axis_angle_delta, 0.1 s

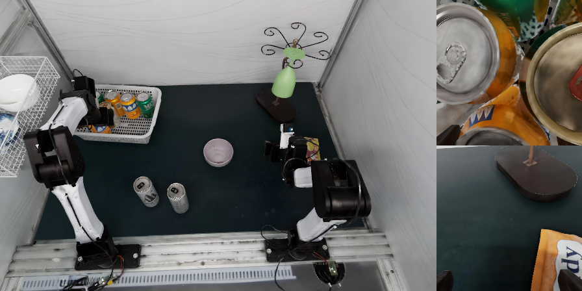R 383 -296 60, 87 8 -49, 4 -100 -8, 89. L 484 417 94, 34 27 -90, 21 -96 -21, 85. Camera -151 -40 892, 54 -2 -84, -4 -100 0

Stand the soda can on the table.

right position: 0.0 0.0 0.0
left position: 0.0 0.0 0.0; rotation: 0.61 0.78 0.18 0.1; gripper: 8.2
